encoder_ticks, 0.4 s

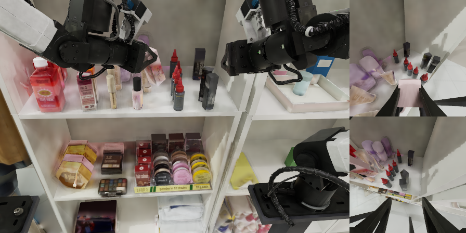R joints 29 44 32 -24 14 10, 260 -212 178, 81 17 -56, 21 -98 0, 61. L joints -42 91 43 27 5 2, 332 -7 162, 63 -69 -35, -73 -68 1, 29. Camera -257 2 420, 79 -12 -61, -10 -99 5
2382,2547,2413,1781,2210,2161,61,1571,3085,2538,2360,2108,2067,29

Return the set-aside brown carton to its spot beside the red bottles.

2382,2547,2413,1781,2210,2161,60,1573,3005,2395,2613,1977,2035,24
